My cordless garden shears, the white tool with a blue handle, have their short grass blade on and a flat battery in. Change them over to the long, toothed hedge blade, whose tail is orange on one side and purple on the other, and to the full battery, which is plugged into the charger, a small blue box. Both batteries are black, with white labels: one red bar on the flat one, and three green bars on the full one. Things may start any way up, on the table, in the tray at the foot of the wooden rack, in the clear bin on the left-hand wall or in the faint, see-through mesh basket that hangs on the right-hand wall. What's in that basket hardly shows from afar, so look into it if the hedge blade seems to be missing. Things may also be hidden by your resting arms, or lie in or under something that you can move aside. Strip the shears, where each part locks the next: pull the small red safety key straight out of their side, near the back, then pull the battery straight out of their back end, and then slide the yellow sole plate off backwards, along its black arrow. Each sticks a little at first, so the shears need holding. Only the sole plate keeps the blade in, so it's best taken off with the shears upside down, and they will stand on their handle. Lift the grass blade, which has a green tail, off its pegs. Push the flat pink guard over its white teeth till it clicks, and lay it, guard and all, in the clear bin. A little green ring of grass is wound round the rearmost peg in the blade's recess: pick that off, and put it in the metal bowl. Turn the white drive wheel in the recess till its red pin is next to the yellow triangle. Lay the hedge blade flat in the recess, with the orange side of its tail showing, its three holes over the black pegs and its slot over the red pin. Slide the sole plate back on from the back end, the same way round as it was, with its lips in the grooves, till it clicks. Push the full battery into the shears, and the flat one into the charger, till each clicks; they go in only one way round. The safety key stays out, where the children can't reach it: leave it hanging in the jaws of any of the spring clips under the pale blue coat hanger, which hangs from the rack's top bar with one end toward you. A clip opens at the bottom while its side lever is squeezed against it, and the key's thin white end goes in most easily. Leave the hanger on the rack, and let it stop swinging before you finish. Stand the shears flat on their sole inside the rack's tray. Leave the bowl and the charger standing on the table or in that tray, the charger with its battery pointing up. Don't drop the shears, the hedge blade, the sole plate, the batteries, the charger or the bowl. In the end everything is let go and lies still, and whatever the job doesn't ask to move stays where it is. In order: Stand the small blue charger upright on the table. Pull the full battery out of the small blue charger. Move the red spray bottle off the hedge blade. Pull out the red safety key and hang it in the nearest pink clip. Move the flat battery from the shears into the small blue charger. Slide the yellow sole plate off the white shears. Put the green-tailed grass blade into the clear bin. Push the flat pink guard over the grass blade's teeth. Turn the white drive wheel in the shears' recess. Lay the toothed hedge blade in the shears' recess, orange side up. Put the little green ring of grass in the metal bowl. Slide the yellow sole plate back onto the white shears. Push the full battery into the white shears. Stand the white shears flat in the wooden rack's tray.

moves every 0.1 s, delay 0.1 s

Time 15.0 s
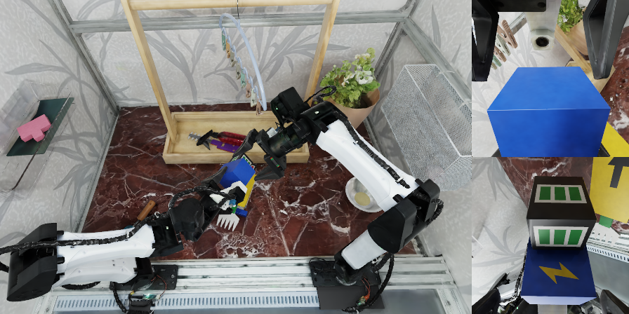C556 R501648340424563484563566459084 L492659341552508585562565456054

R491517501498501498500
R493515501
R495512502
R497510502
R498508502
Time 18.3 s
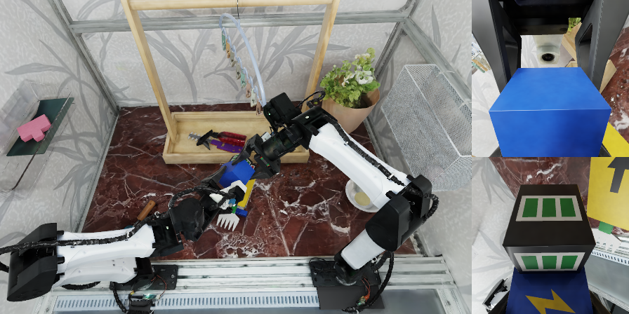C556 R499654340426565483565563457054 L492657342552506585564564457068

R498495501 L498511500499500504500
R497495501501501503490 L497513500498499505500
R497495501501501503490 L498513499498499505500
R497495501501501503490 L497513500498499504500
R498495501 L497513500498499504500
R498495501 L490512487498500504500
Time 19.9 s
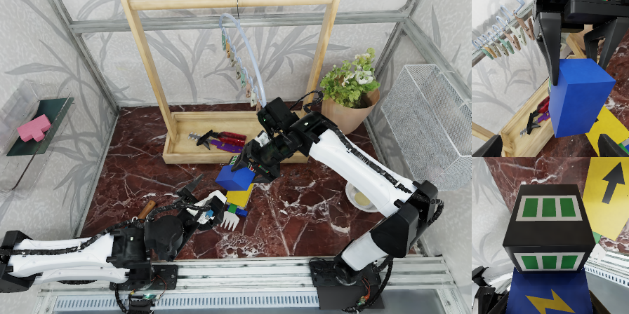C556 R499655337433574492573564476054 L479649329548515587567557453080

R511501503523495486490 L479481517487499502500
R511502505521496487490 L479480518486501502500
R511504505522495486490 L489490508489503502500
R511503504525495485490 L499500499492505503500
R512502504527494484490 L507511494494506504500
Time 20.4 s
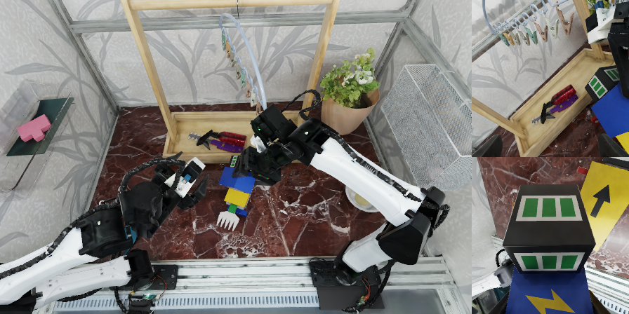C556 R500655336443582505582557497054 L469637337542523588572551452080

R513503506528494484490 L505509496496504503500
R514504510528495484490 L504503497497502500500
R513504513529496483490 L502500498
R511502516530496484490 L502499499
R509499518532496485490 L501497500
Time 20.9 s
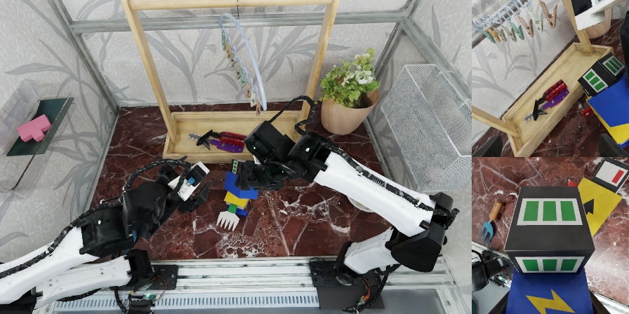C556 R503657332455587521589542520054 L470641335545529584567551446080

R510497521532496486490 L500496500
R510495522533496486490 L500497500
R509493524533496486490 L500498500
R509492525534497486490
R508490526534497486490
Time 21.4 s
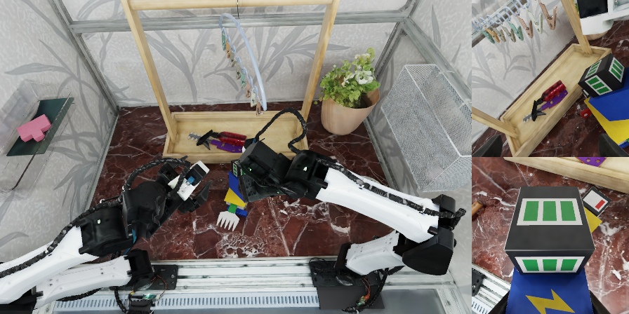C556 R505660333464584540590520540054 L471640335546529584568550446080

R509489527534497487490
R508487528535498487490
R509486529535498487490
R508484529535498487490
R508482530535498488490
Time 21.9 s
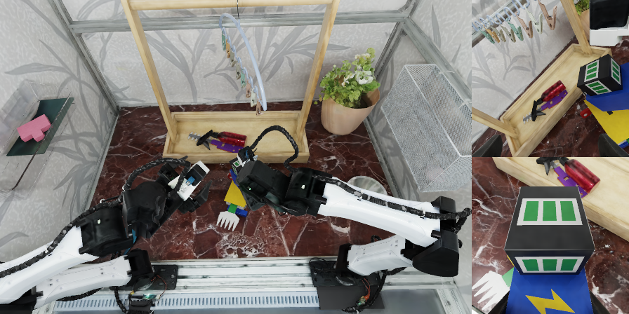C556 R507662336470575559585493552054 L471640335546529584568550446080

R507480529536498488490
R507479528536498489490
R506477527536499490490
R506476526534500491490
R504473523529502494490
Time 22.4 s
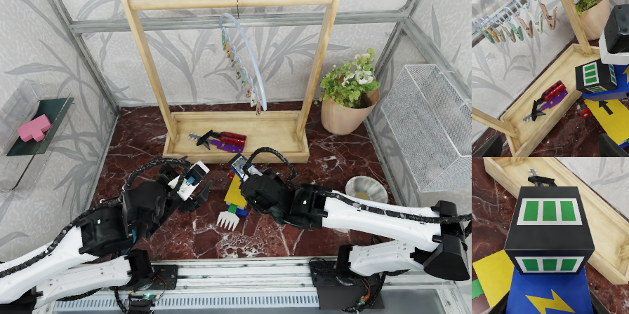C556 R509664342471559576574464557054 L471640335546529584568550446080

R504472521527503495490
R505472521526504496490
R508475520526504496490
R508476517521505498490
R507475515516507501490
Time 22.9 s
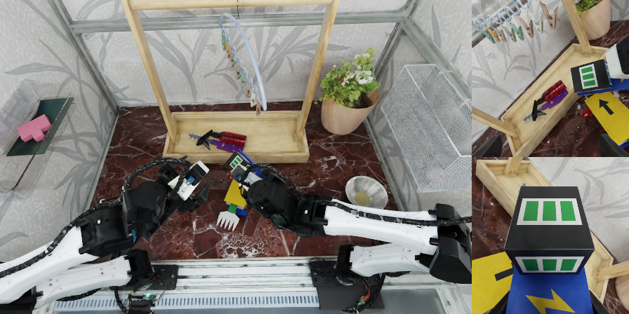C556 R509664345469544584564444553054 L471640335546529584568550446080

R506473513513508504490
R507475512511509505490
R509479511509510504490
R509482510508510504490
R509484509507509503490
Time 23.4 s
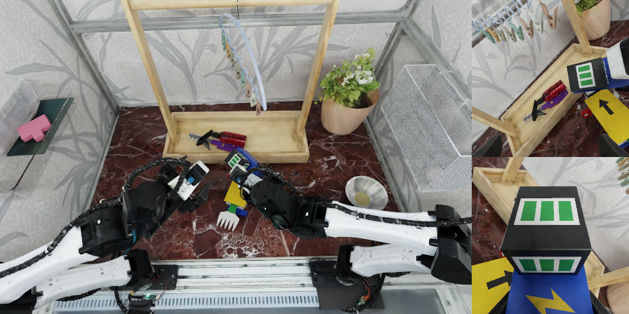C556 R508661347468538587564441549054 L471640335546529584568550446080

R508487507505508502490
R507491505504506501490
R505494503502504501490
R502496502
R500498501
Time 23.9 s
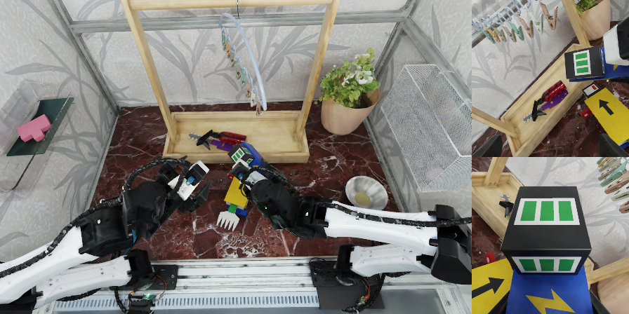C556 R510658348474532591568439541054 L471640335546528584568550446080

hold
R499498500
R498499500
R498499500
hold
hold
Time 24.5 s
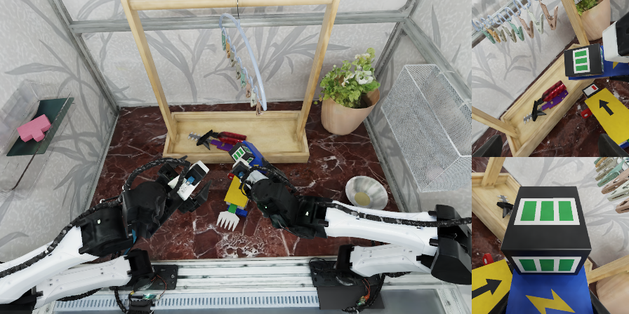C556 R510657349474532591569440541054 L471640335546528584568550446080

hold
R499502499
hold
L500496500493497497490
L500493500486494493490
L500492500480492490495
L498498498476490490500
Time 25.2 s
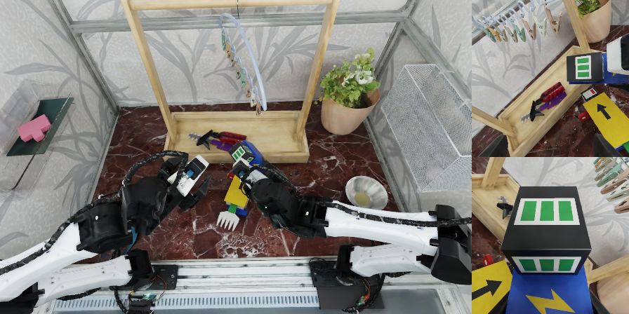C556 R510657349474532591569440540054 L472635335545530584572543446071

L497505496474490491500
L496507496472490491500
L495509496472490491500
L494509495471490491500
L495509494471490491500
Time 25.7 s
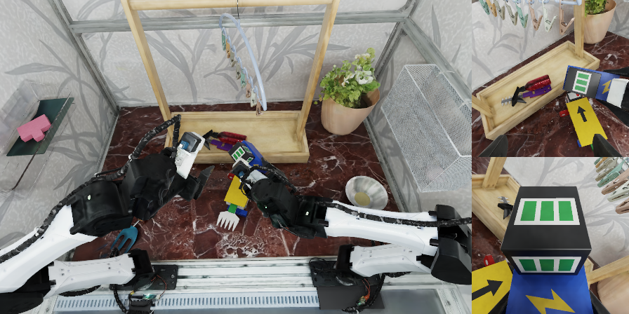C556 R510657349474532591569440541054 L473629336542546579583516446071

L496510493470490491500
L496510493471490491500
L497511493471491491500
L498513494470491491500
L500514494470491491500
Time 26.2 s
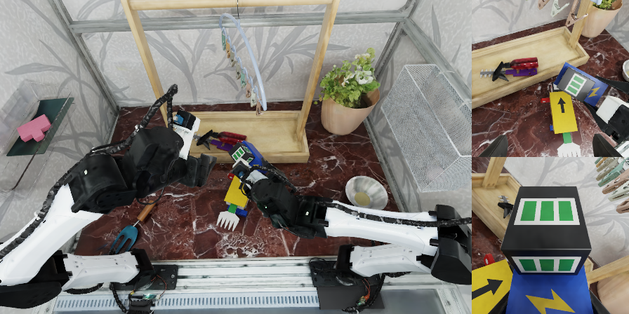C556 R510657349474532591569440541054 L475627337541561568589488457071

L502514494470491490500
L504515494470491490500
L505516496470491490500
L507516497470491490500
L508517498470491490500
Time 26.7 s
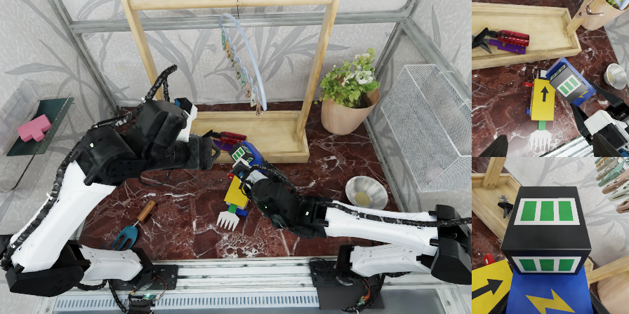C556 R510657349474532591569440541054 L477627340544573552590464476071

L509518499470492489500
L511519500470492489500
L513520502470491489500
L515520503470491488500
L516521504470491488500
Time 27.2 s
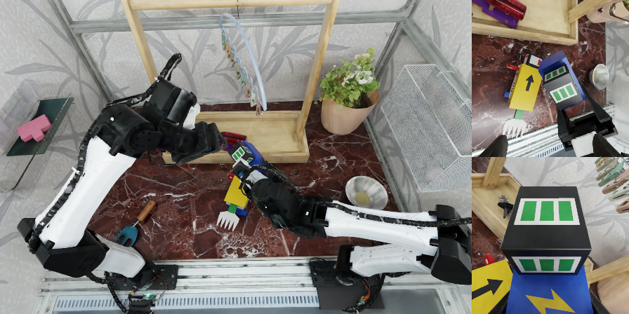C556 R510657349474532591569440541054 L482631345549580535585447500071

L514519504472491488500
L513516503475492489500
L512512501478493490500
L508507499484496493500
L507506499486497494500
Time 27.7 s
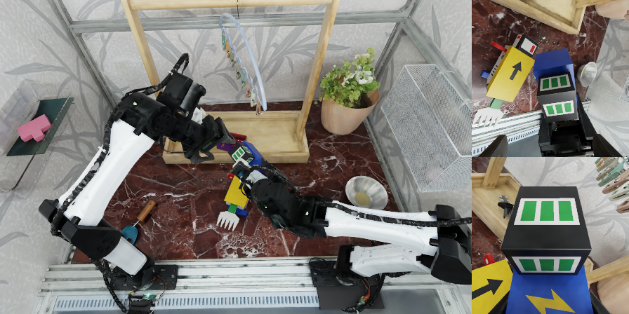C556 R510657349474532591569440541054 L487637350556580519577440524071

L505505500488497495500
L504507501487496495500
L505509502487496495500
L505509502487496495500
L505509501487496496500
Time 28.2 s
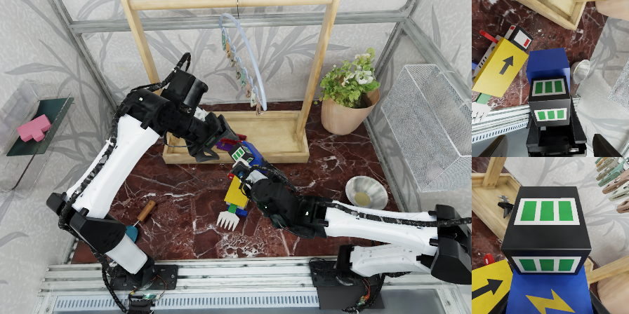C556 R510657349474532591569440541054 L490638352561578514572438533071

L503508499489497497500
L501507498491498498500
L499505497493499499500
L498505497494499500500
L497505497494500500500
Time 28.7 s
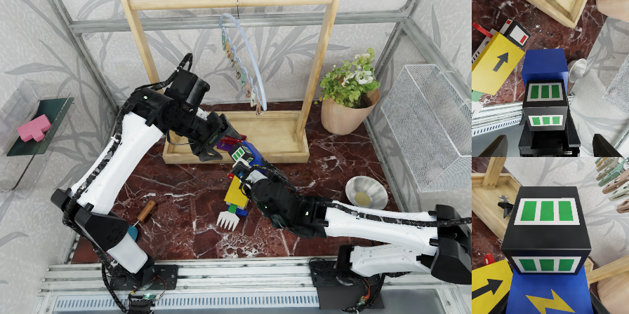C556 R510657349474532591569440541054 L491639352563577511569438538071

L497505497494500500500
L497505496495500500500
L498504495496500501500
L499503495
L499503497
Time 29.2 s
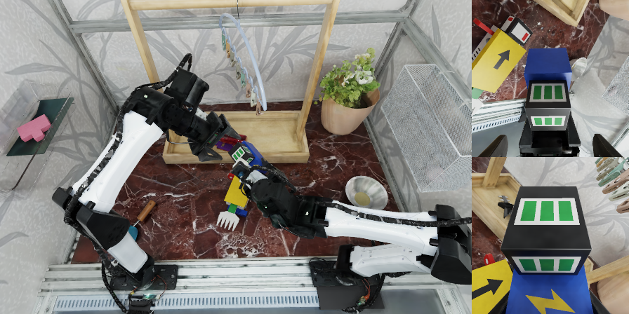C556 R510657349474532591569440541054 L491640352563577508568439541071

L499502498
hold
hold
hold
L508508500501500500500
L514515500502501501500
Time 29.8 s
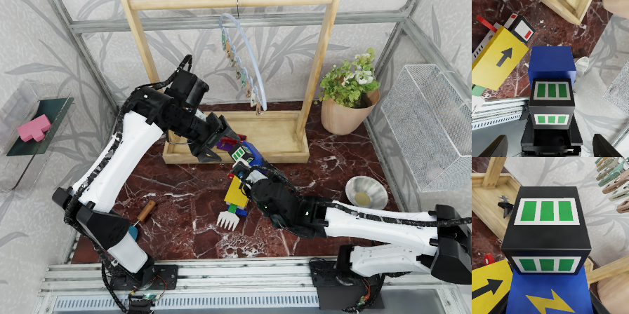C556 R510657349474532591569440541054 L490640352563577507569440542071

L516516502
L516510504505500500500
L514506507506499499500
L511507507506499500500
L510506506505499500500
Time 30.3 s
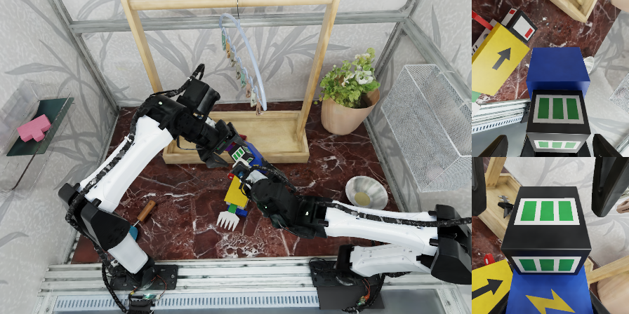C556 R510657349474532591569440541054 L495647351562578505570442541071

L508504506505499500500
L507504506505499500500
L507505506504499500500
L507505505504499500500
L506504505503499500500
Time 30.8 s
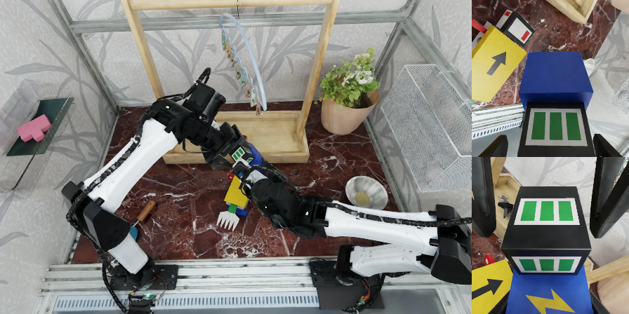C556 R510657349474532591569440541054 L498650352562578507570441540071

L505503504503499500500
L503501504503499500500
L502501504503499500500
L502501503
L502500503
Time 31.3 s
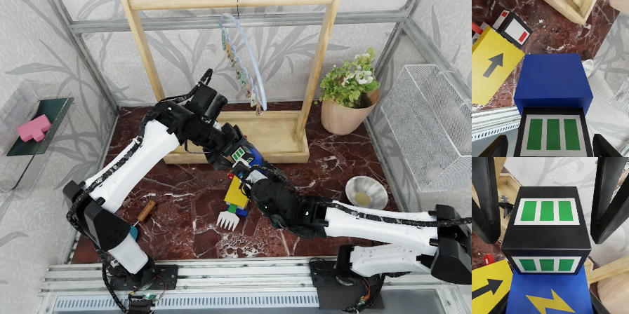C556 R510657349474532591569440541054 L499650352562578508569440540071

L501499502
L500498502
hold
hold
hold
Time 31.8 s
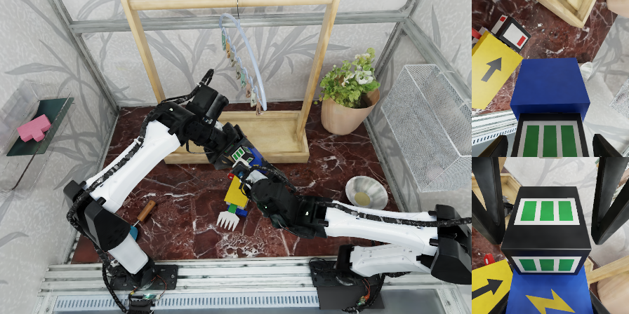C556 R510657349474532591569440541054 L499651353562578510569440540071

hold
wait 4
L500499499500501500460
L500499499500501500460
L500499499500501500460
L500499499500500500460
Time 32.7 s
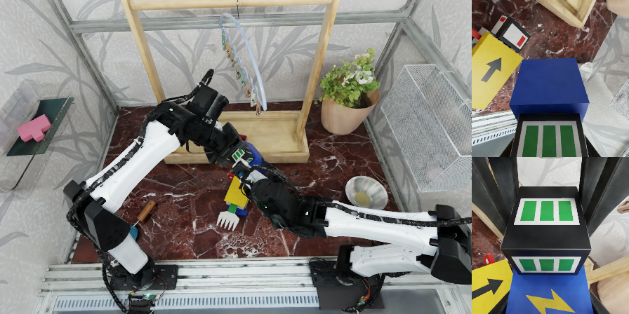C556 R510657349474532591569440541054 L499651353562578510569440540044

L500499499500500500460
L500499499500500500460
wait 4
R502503501500501498490 L498493497501500501490
R504506501499501496490 L496486496
R506509501499502495490 L495480494502500502490
R508513501498502493490 L494476493502500503490
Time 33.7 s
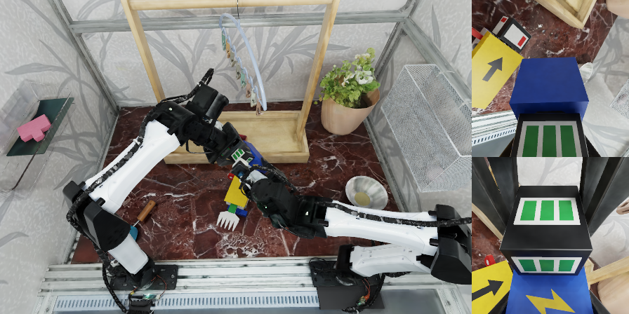C556 R510656349473532591569441541054 L499649353561579511570440539044

R511520501497503490490 L495478492
R516527501496504487490 L497479492501501501490
R519533501495504485490 L498480491501501501490
R521538502494505483490 L498479490
R522539502494505481490 L499481491
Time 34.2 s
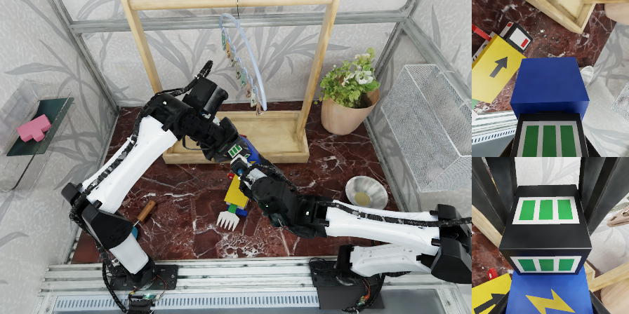C556 R507652348470527591572444540054 L497644352556581514572443539044

R522540502494504482490 L497485491499502497490
R516534501496502488490 L497494494498502496490
R511527500497500492490 L496498496498501495490
R507519501498499496490 L496500496498502494490
R504513501499498500490 L495501500499502494490
